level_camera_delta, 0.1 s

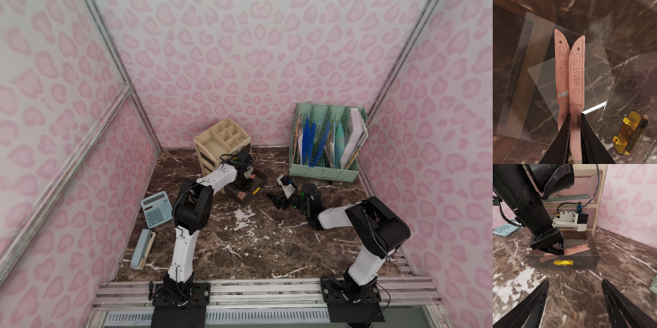R 115 774 495, -71 28 65, 68 1 74, 75. L -18 842 548, 20 95 23, 91 -9 -40, 16. Camera 884, -1 77 64, 100 1 0

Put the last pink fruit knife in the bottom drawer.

R500500500500500500501 L500500500500500500499
